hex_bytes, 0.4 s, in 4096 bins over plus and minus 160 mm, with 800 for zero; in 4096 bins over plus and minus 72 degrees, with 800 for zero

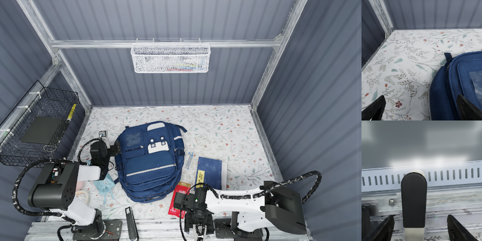R 57 857 100, -4 93 -36, -100 -2 7, 68. L -411 816 511, -21 41 89, 98 11 18, 93. Camera 903, -1 78 63, 100 1 0

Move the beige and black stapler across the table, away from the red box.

7F076C87F84280E828436800800800800800800000
